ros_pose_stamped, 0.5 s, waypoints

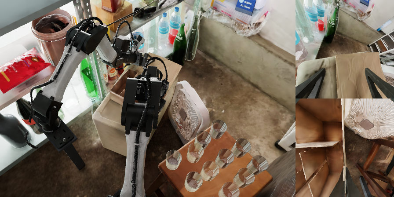R 378 59 45, 21 6 -97, 21 -98 -2, 2. L 573 307 34, 85 -23 -48, 1 -89 45, 93. Camera -32 -327 960, 39 40 -83, 72 -69 0
right_pose: {position: {x: 0.3776, y: 0.0590, z: 0.0446}, orientation: {x: -0.988, y: -0.102, z: -0.111, w: 0.020}}
right_gripper: {position: 0.0018}
left_pose: {position: {x: 0.5726, y: 0.3066, z: 0.0340}, orientation: {x: 0.853, y: 0.113, z: 0.469, w: 0.200}}
left_gripper: {position: 0.0931}

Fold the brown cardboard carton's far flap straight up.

right_gripper: {position: 0.0000}
left_pose: {position: {x: 0.5708, y: 0.2853, z: 0.0288}, orientation: {x: 0.861, y: 0.051, z: 0.448, w: 0.235}}
left_gripper: {position: 0.0939}
